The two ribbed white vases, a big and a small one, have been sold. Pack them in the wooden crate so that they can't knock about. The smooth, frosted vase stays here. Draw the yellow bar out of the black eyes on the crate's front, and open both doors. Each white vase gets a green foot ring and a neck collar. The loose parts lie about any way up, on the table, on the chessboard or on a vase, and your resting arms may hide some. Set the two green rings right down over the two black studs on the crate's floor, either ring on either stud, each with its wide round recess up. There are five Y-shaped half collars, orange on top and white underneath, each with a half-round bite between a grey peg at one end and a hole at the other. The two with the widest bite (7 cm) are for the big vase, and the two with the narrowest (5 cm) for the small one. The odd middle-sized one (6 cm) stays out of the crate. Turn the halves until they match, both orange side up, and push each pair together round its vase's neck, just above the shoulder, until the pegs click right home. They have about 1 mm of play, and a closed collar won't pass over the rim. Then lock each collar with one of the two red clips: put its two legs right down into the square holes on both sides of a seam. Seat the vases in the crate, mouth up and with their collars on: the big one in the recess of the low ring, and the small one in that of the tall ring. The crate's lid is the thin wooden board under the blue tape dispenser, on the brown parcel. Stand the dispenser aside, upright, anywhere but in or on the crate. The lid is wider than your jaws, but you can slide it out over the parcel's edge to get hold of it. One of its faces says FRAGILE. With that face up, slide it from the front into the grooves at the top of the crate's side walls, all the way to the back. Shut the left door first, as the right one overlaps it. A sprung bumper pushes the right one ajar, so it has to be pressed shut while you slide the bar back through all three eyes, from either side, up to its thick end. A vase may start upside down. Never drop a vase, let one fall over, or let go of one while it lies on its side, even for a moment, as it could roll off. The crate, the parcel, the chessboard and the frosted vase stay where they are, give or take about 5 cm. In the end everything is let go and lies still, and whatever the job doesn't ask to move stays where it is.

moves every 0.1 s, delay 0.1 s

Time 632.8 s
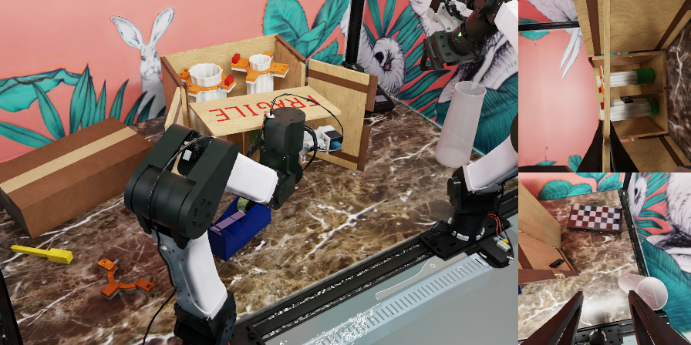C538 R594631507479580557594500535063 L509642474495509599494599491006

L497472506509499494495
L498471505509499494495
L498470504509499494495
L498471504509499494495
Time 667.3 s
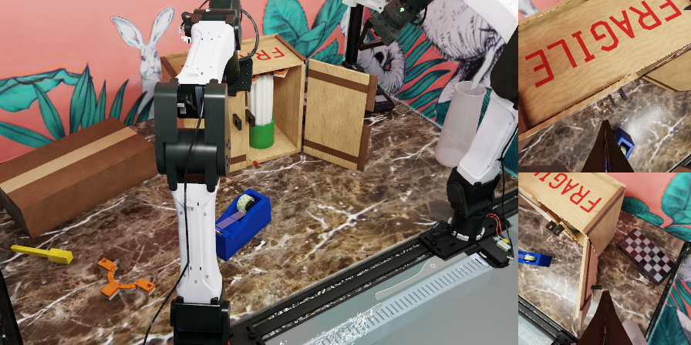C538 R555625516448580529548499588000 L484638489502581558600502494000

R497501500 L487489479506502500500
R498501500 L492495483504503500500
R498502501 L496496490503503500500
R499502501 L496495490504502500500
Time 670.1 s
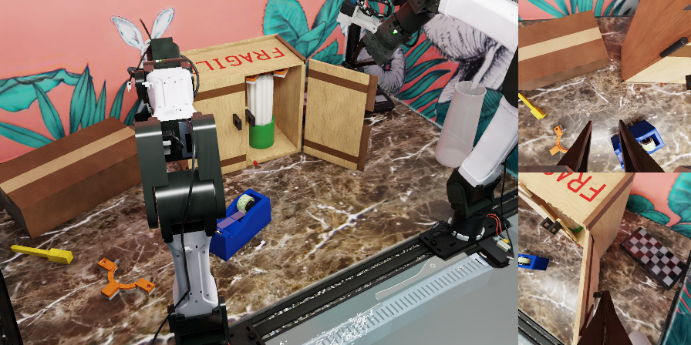C538 R552634514446578531549499587000 L454651462479584550590496544037

R494499489502503500500 L465515479502486502500
R497499491502503500500 L472510483502489502500
R497498491502504500500 L474510484502489502500
R496497492502506501500 L472510484502489502500
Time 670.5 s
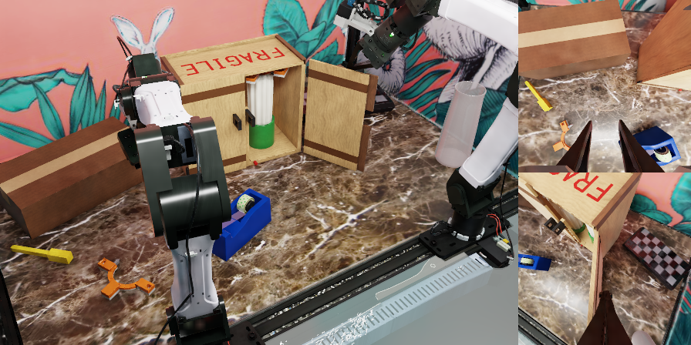C538 R550635511446578531550499587000 L446656456474585546583496555037

R494497490502506501500 L466515479501486501500
R497498493502506501500 L475511484501490502500
R494497491502505501500 L478512486501491502500
R490497488502504501500 L478514487500491502500
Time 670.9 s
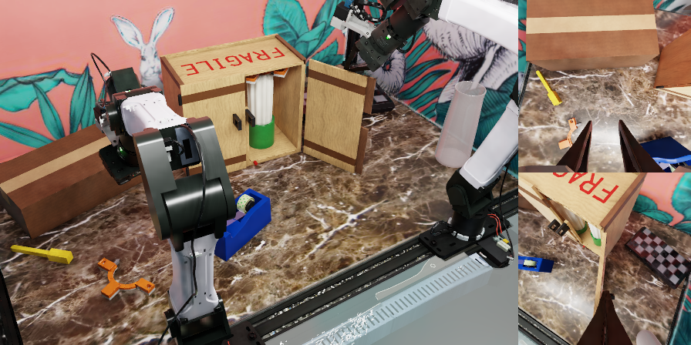C538 R548634508447578533552499585000 L437661451469586541576496565037

R485497484502503501500 L473519483499489501500
R483497483502503502500 L470522481498487501500
R479496486502503502500 L469525479497486500500
R474495488502503503500 L468528477497485500500
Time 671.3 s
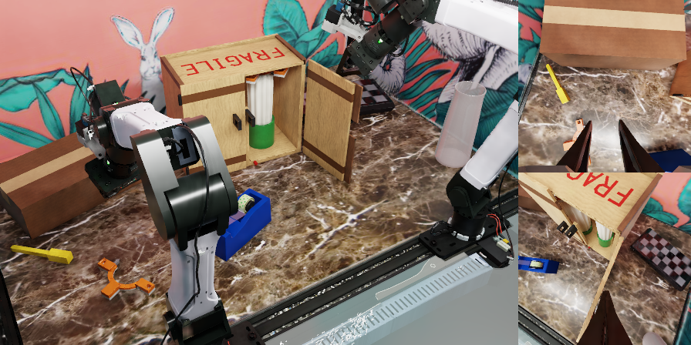C538 R542634502446578532551499586000 L429666446466587536568496573037

R469493490502503503500 L466527475497484500500
R475494496502504502500 L475519481498488501500
R476492500502504503500 L479516483497488501500
R478492501503504503500 L482516484497488501500
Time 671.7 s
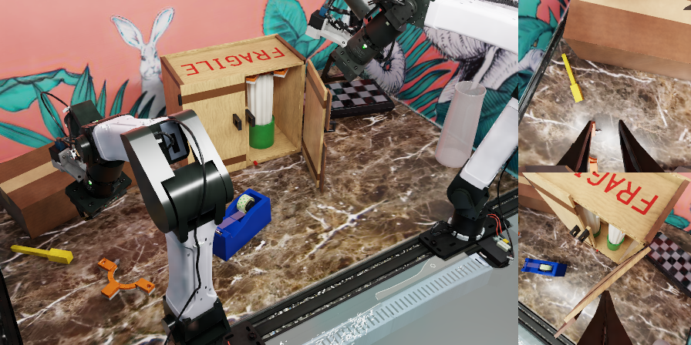C538 R534635497446578530549500587000 L420673439463589528556497583037

R474491500503503503500 L480519479496486500500
R471491499503502503500 L479521476495485500500
R464491502503502503500 L474518477495482500500
R458492505503502503500 L470515479496480501500
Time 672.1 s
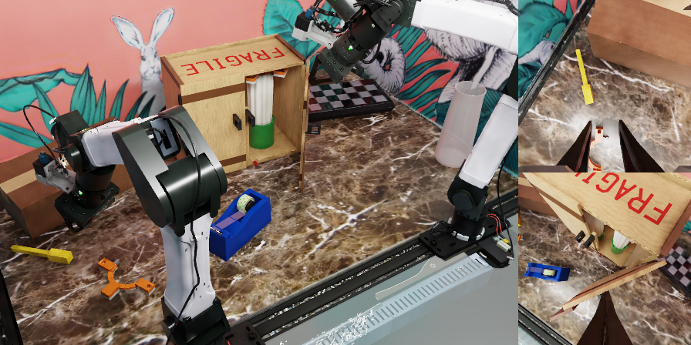C538 R527635496446579530549500587000 L415677434462590521545498589037

R465492506503502503500 L475509485497483501500
R465493511503503503500 L481503491499486502500
R464492516503503503500 L488500496499489501500
R469491515503503503500 L492501496499492501500
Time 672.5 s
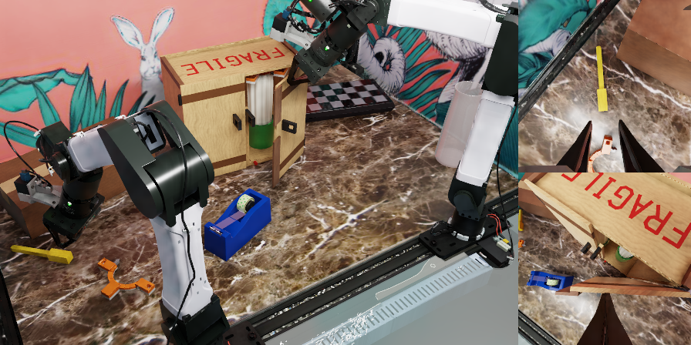C538 R515635497446579529548501588000 L409682430462591513530499595037

R478495513502502502500 L495502496498494500500
R487497510502501500500 L498502494498496500500
R489496510501500500500 L498500495498498501500
R489499511501499499500 L498500495497498501500
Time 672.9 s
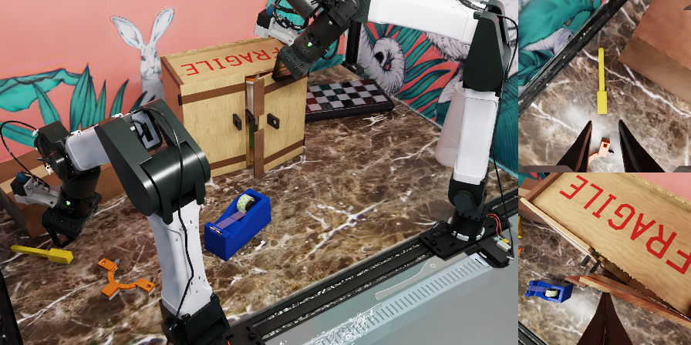C538 R508635501445579529548501588000 L408682431462592512526498597037

R490500512 L498500495497499501500
R490500514 L498500495497499501500
R493498512 L498500495497499501500
R497498508501501500500 L498500495497499501500
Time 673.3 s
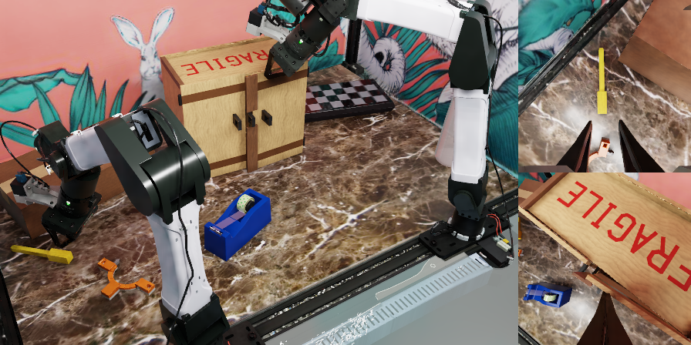C538 R504636505446579528547501588000 L408682431462592512526498597037

R505495497502504501500 L498500495497499501500
R511492490503506501500 L498500495497499501500
R515492483503506501500 L498500495497499501500
R516488479503505501500 L498500495497499501500
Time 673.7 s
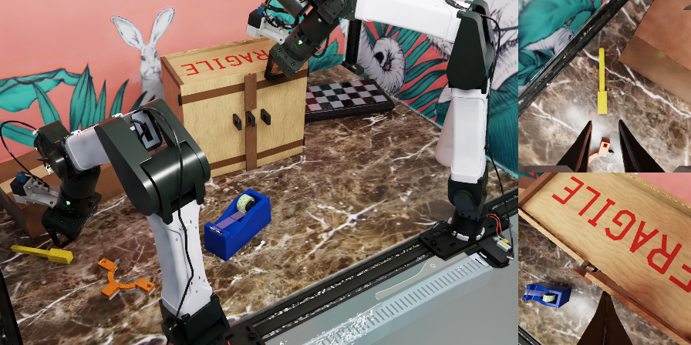C538 R506637504447580528548501588000 L408682431462592512526498597037

R513486480503503502500 L498501496
R512488485503503502500 L499501497
R512494488502503501500 L499500498
R510496489502503500500
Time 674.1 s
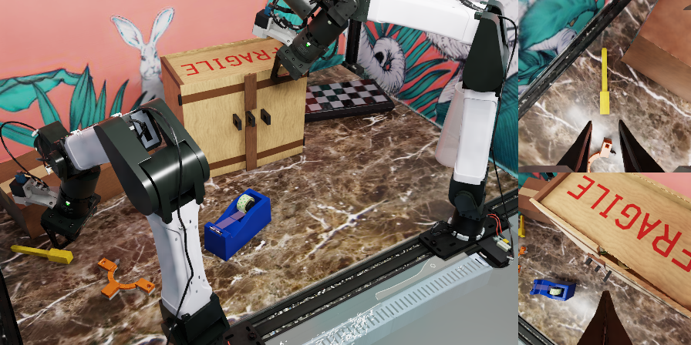C538 R509635497446579529548501588000 L408682430461592510525500597037

R508495491502502501500
R505497494502501500500
R504500497501500500500
R502502499501499499500
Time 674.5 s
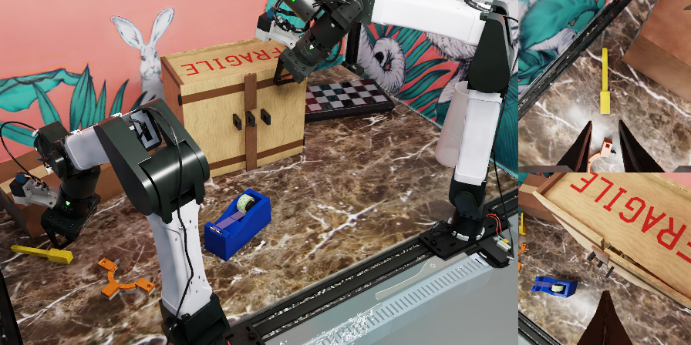C538 R510635495447580528548501588000 L408682430461592510525500597037

R502502499
R502502499
R503502499
R503501500
